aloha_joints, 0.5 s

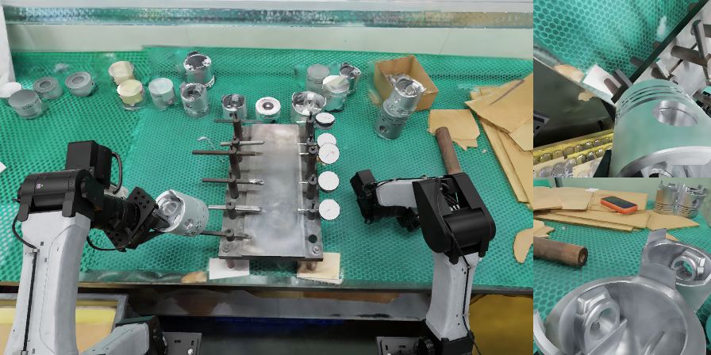R joints 14 124 66 -35 75 89, 374 -383 60, 23 -94 -26, -97 -25 5, 85. L joints 8 67 79 -90 25 -42, 198 263 262, 24 -39 -89, 67 -59 45, 12. Camera -82 47 857, 56 1 -83, 2 -100 0
[0.135, 1.163, 1.383, -1.579, 0.442, -0.738, 0.13, 0.251, 2.156, 1.155, -0.605, 1.313, 1.553, 0.89]

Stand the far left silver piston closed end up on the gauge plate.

[-0.287, 1.312, 1.214, -1.117, 0.941, 0.036, 0.00, 0.252, 2.225, 1.121, -0.465, 1.471, 1.558, 1.00]
